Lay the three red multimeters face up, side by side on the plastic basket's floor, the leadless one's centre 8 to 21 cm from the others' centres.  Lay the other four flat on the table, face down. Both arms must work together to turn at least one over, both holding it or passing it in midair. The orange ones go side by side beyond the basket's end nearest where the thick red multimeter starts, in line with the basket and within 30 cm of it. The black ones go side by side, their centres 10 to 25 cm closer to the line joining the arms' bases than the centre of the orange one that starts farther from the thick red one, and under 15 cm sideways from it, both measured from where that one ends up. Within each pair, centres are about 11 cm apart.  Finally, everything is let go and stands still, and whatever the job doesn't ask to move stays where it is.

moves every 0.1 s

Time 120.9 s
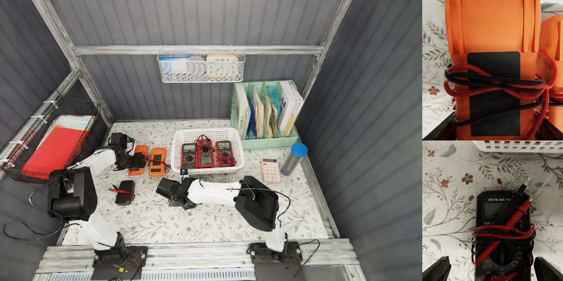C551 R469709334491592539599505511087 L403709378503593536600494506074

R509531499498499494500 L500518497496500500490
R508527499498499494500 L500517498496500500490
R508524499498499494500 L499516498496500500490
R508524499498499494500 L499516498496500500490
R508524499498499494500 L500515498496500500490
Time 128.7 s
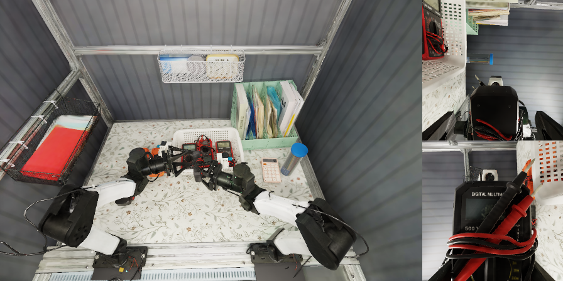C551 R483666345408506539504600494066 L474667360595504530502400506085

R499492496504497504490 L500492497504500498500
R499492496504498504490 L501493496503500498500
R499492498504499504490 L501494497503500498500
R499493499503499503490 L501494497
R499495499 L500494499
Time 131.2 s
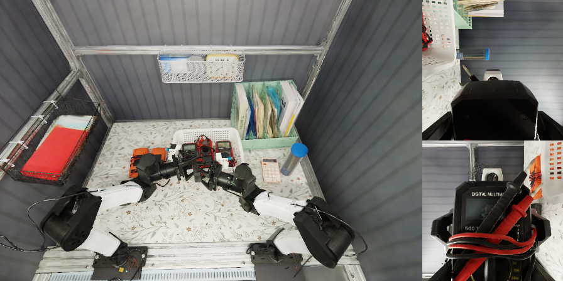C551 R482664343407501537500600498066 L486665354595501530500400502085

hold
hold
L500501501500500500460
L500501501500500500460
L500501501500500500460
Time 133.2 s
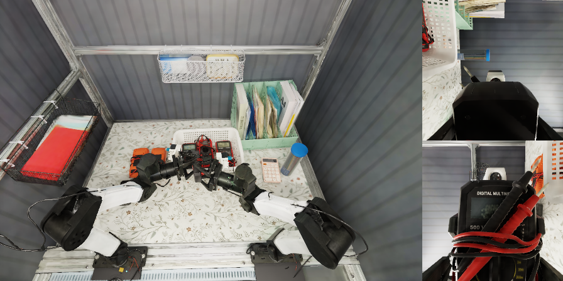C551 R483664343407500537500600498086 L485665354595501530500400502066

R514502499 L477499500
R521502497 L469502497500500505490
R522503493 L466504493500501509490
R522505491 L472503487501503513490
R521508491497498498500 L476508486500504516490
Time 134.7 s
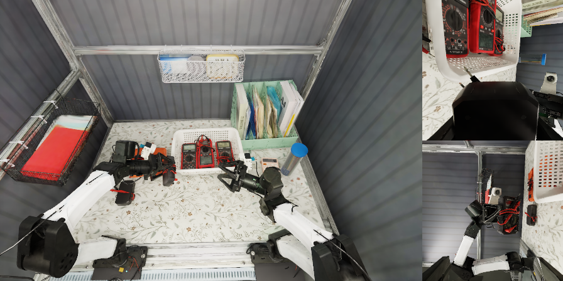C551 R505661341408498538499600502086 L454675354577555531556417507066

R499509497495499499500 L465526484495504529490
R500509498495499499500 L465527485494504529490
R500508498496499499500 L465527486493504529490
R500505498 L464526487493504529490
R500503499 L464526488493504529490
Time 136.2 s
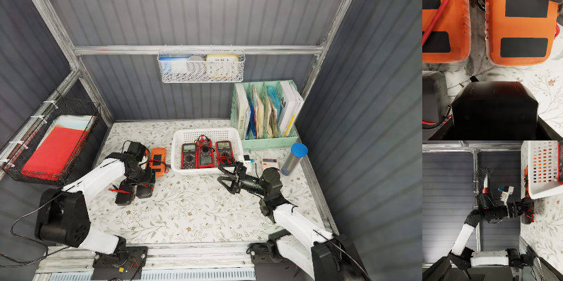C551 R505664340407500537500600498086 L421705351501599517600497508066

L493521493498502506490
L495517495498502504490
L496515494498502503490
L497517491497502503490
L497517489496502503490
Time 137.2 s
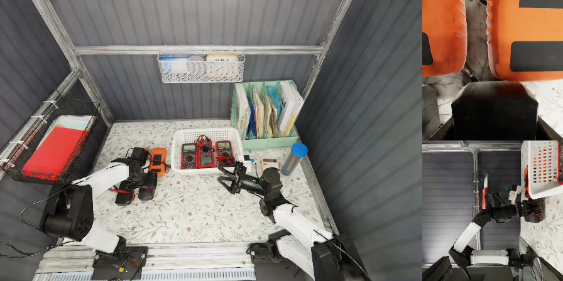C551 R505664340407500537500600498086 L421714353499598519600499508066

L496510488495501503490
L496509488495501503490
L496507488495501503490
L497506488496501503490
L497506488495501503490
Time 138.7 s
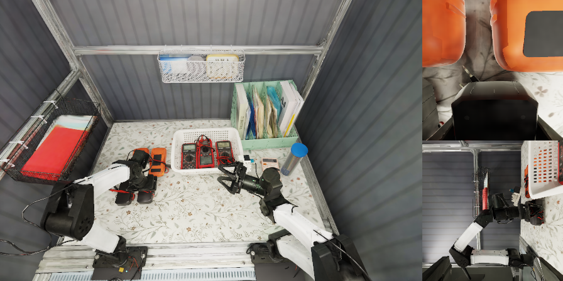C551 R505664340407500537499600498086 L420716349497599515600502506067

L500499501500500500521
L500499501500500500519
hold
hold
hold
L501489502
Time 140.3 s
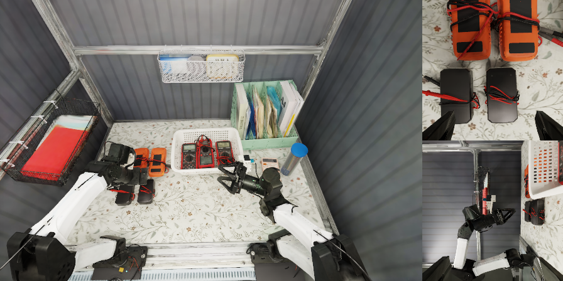C551 R505664340407500537499600498086 L415686347499592539600499505085

L484455498517501501500
L490467501513501501500
L496480503508501500500
L500492504503502500500
L500495504
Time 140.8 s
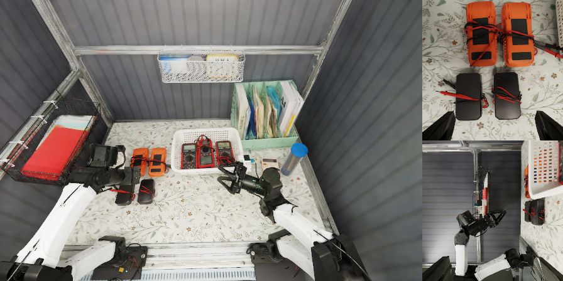C551 R505664340407500537499600498086 L412677346498587549600500504085

L500495505
L500494506
L501495506503500499500
L501496505
L501498504
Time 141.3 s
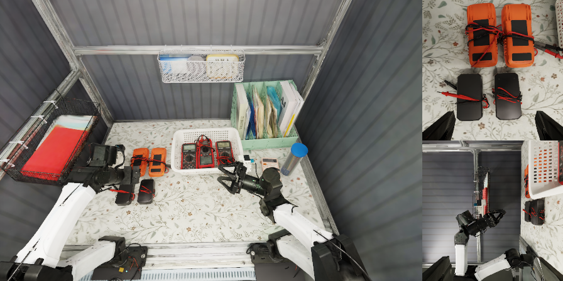C551 R505664340407500537499600498086 L411677346498587549600500503085

L501498504
L500498503
L500499502
hold
hold
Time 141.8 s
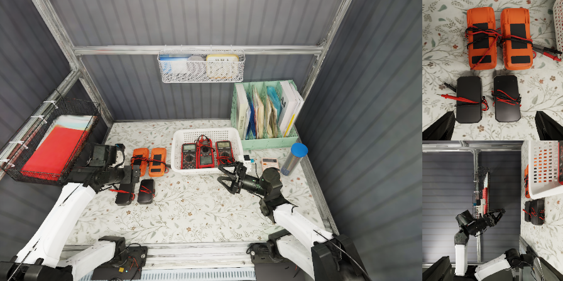C551 R505664340407500537499600498086 L411676347498586551600500503085

hold
hold
hold
R501503507500500494460
R503507514500500488460
R503509520499499482460
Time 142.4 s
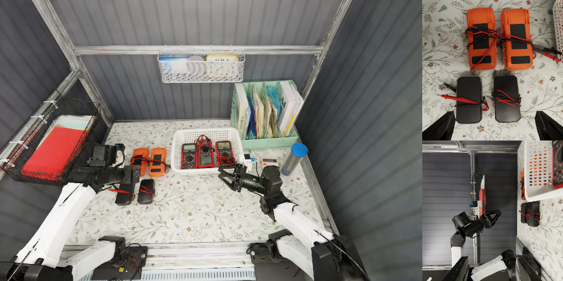C551 R506664343408505538505600499042 L411676347498586551600500503085

R503511523499498479460
R503519522497497477463
R504526520495497475484
R505528520494496473500
R506527521495497471500
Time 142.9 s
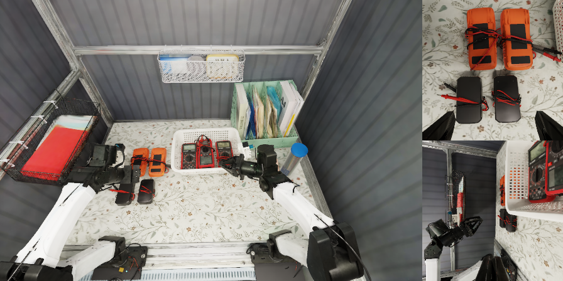C551 R507666353411529536531595501000 L411676347498586551600500503085

R509527523496497470500
R510530522496498469500
R511531521495497469500
R512529520495497469500
R512528520495497469500
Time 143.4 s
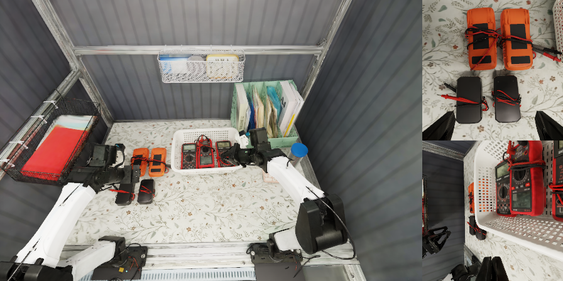C551 R510672366425557534561579501000 L411676347498586551600500503085

R511527518495497469500
R511527517495496469500
R512526518495496468500
R513526518495497468500
R513525518494497468500
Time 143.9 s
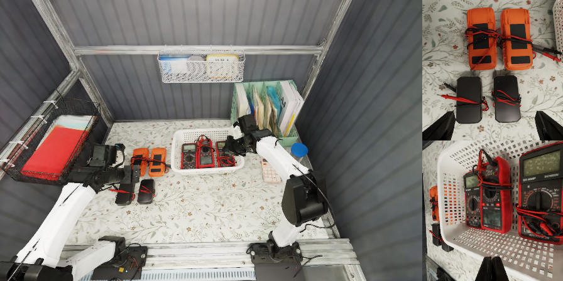C551 R512678378448579532584554503000 L411676347498586551600500503085

R515525517494497468500
R516525518494497468500
R517526517493497468500
R518527516493497467500
R519528516493497467500
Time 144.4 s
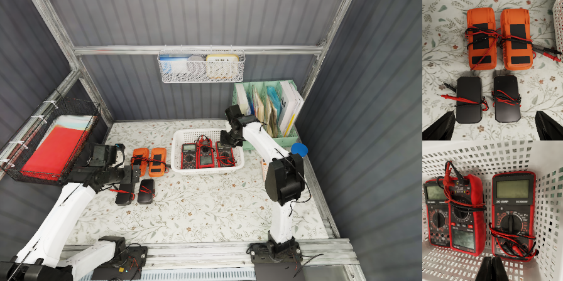C551 R514684389473591530596527506000 L411676347498586551600500503085

R521529516493497467500
R521533510493497472500
R520534503493498478500
R518533496493499483500
R512523495494499488500
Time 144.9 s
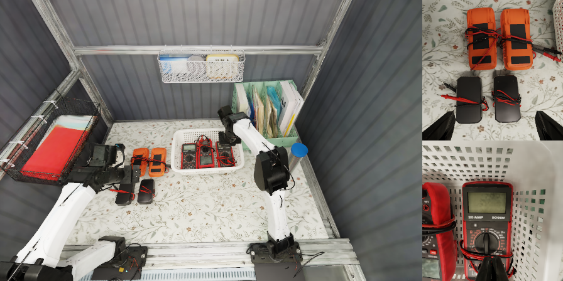C551 R520694397498596527600499508000 L411676347498586551600500503085

R509522494495499491500
R507523493495499493500
R506525493495500494500
R505524494496500495500
R504521495496500496500
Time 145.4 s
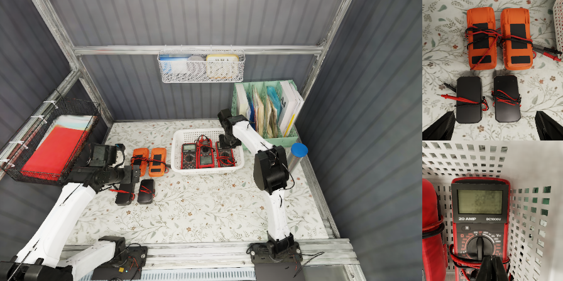C551 R521698396502597526600496509000 L411676347498586551600500503085

R504520495496500496500
R505519496497500496500
R505520495496500496500
R505518494496500496500
R504513495496500496500
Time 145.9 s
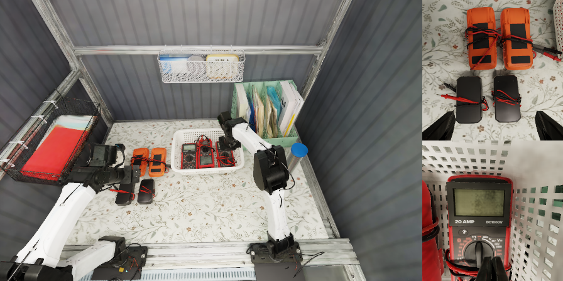C551 R521702396502596526599496510000 L411676347498586551600500503085

R504512495496500496500
R505511494496500496500
R505511494496500496500
R505511494496501496500
R504511494496501497500
R504510494496501497500
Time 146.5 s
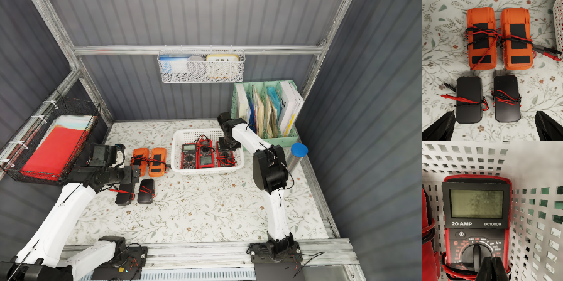C551 R521703396503597526599494510000 L411676347498586551600500503085

R503507494496501498500
R502503495
R501500497
hold
R500498501
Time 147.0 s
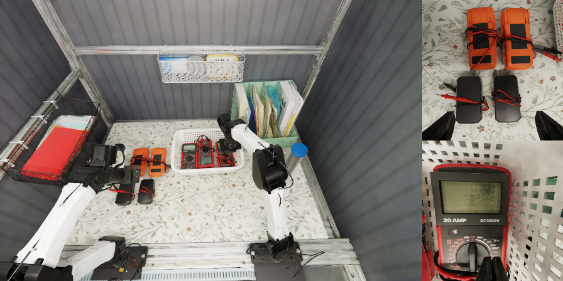C551 R522705395505597522599493509000 L411676347498586551600500503085

R499497502
R499497502
R499497502
R499497502
R499497502
R499498502
R499498502
R499498502
R499498501
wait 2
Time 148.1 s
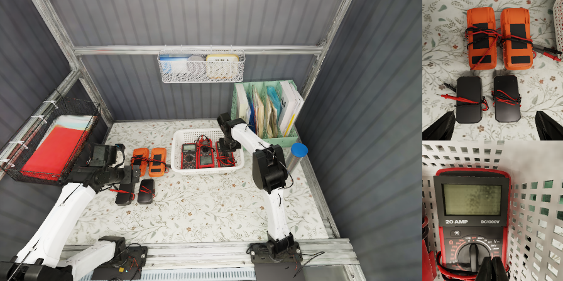C551 R522704395505597523599493509000 L411676347498586551600500503085

hold
R500505498
R500511498
R501516498
R501519498
R500517500
R498517501
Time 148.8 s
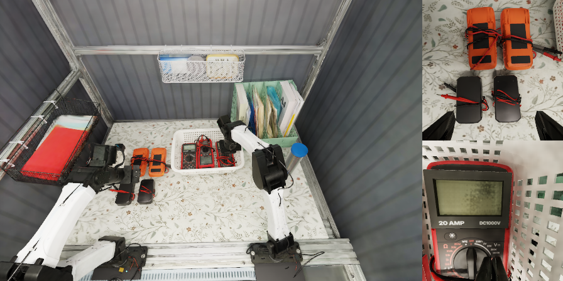C551 R522707395505597523599493509000 L411676347498586551600500503085

R497517501
R495517501
R494516500
R492515499
R490515499
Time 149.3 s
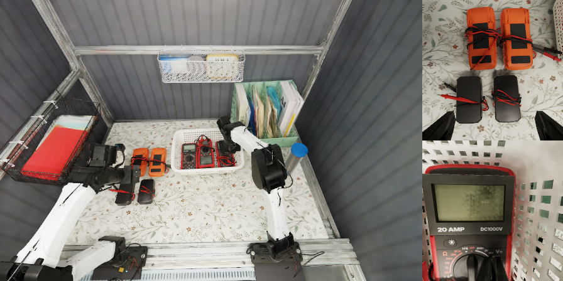C551 R522709395505597524599493508000 L411676347498586551600500503085

R488515498
R486516498
R485515497
R485514495
R484513494498498501500
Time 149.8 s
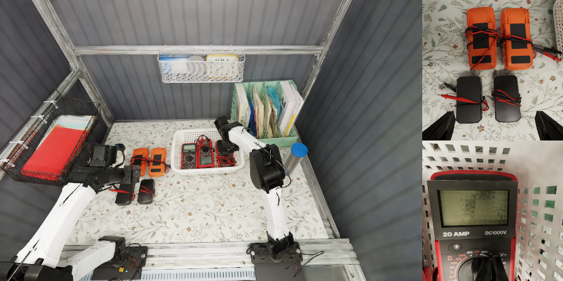C551 R520709396507596526599491507000 L411676347498586551600500503085

R485513493497498501500
R486514493497498502500
R487514493496498502500
R488514493496497502500
R500500500500500500500
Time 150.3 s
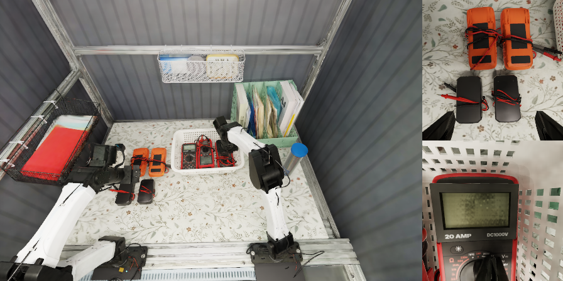C551 R520709397508596526599490507000 L411676347498586551600500503085

R500500500
hold
hold
hold
R498501499
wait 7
R499503499
R498506498
R496509498
R495511498
R493513497
R491514496
R490514495
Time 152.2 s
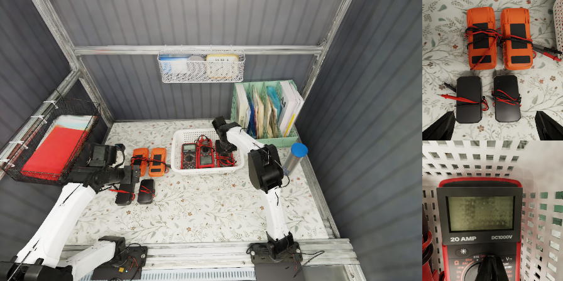C551 R518709397507596528599491506000 L411676347498586551600500503085

R490515495
R491515494
R491515494
R492516494497499500500
R493516494497499500500
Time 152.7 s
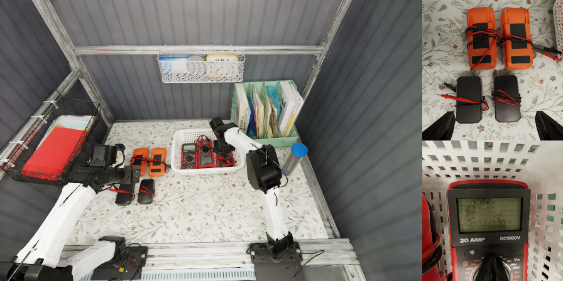C551 R516709398508595530599490506000 L411676347498586551600500503085

R494516494496499500500
R495516494496499500500
R495516494496499500500
R497516493496499499500
R500500500500500500500
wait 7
R500494498
R500487497
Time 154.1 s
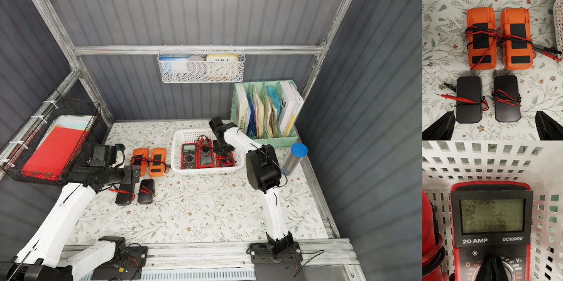C551 R515709398507595529599491506000 L411676347498586551600500503085

R506483491
R513481487
R520484483
R525485479
R520492485
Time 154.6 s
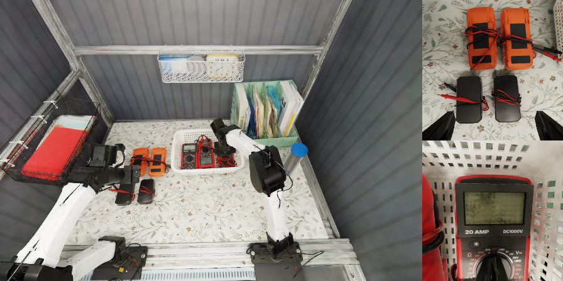C551 R517707393505595530600493506000 L411676347498586551600500503085

R518501489
R515507493
R514510494
R513511493498500497500
R512513492497500497500
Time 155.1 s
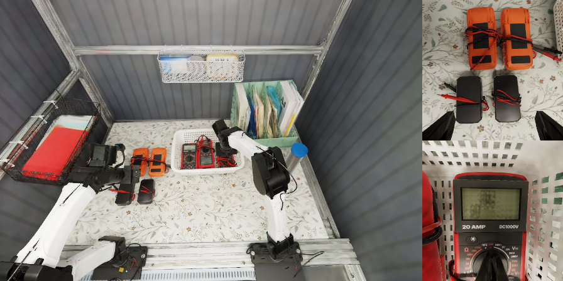C551 R517707393504594533600494506000 L411676347498586551600500503085

R510513491496500497500
R507513491496500497500
R504512490496500497500
R503511489496501497500
R501510489496501497500
R499510488496500497500
R499510489496500497500
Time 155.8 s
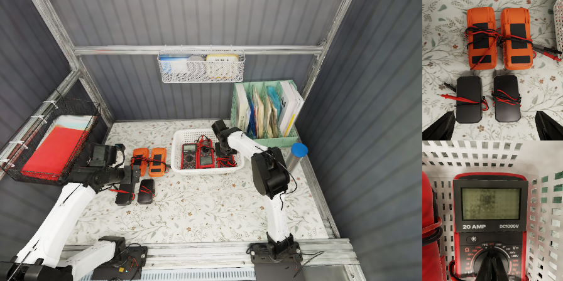C551 R517707393505594533600493505000 L411676347498586551600500503085

R497509490496500497500
R496509490496500497500
R497509490496500498500
R497509490496500498500
R497508491496500499500
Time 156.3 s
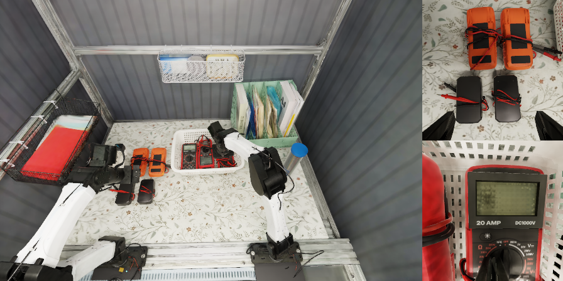C551 R513709391505595532600493507000 L411676347498586551600500503085

R503504494498501498500
R506504496498501498500
R506505496
R506505496
R500500500500500500500
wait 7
R500490499
R500480500
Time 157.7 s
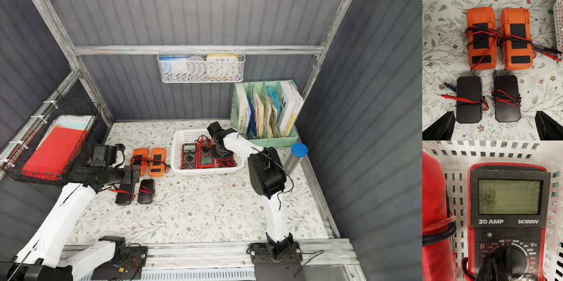C551 R513709390505595530600493507000 L411676347498586551600500503085

R500474500
R501469502
R506474502
R510478501
R517483500
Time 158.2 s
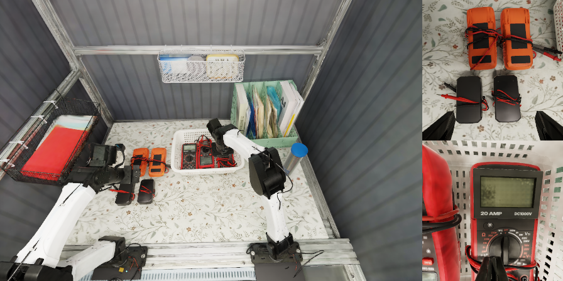C551 R513704389506596528599492507000 L411676347498586551600500503085

R521483502504500501500
R523483502504500501500
R519480505506500501500
R514478507508500502500
R511479507508499502500
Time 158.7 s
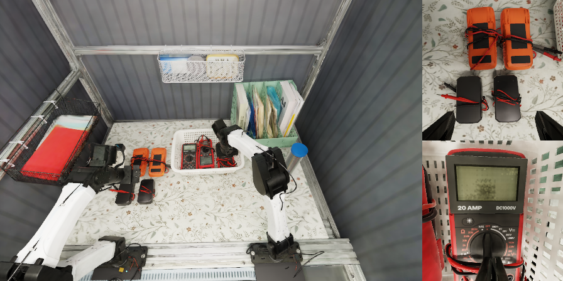C551 R518706388507597525599491506000 L411676347498586551600500503085

R511481507507499502500
R512482508508499502500
R513483508508500502500
R512482507508500501500
R509479509508500502500
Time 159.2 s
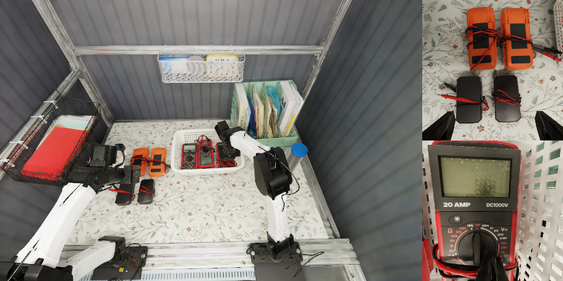C551 R521708387507597524599492507000 L411676347498586551600500503085

R506478509508499502500
R506477508508500502500
R505478508508500501500
R505478507507500501500
R506478507507500501500
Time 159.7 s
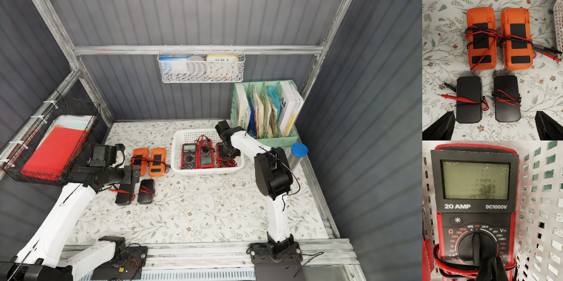C551 R521706388506596526599492507000 L411676347498586551600500503085

R505480507507500501500
R504487506505500500500
R503496503
R502503501
R502504500
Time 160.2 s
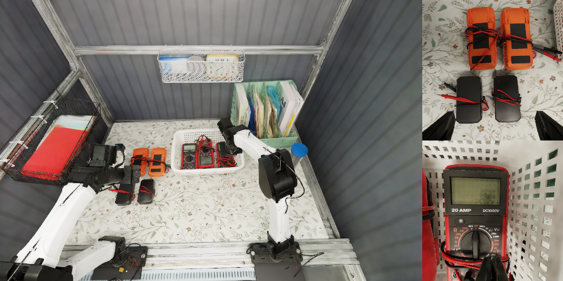C551 R522701389504595531600493507000 L411676347498586551600500503085

R501503500
R501503500
R500503500
R500503499
R500503499
R499503499
R499503499
R500503499
R500503499
R500503500
R500502499
R500502500
R500502500
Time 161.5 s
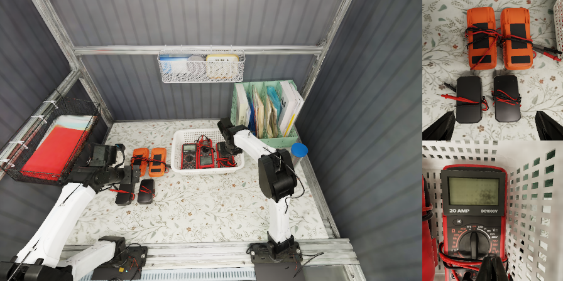C551 R523702389505595531599492507000 L411676347498586551600500503085

hold
hold
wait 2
R500505500
R501511500
R501515500
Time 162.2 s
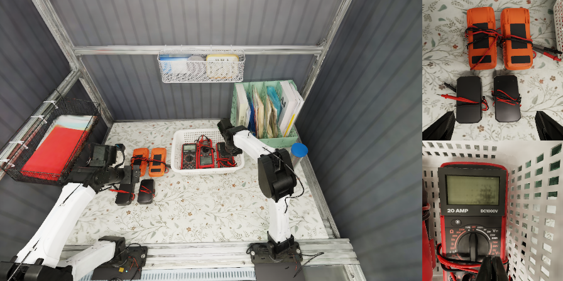C551 R523703389505595531599492507000 L411676347498586551600500503085

R501517500
R500515502
R500512503
R500509504
R500508504
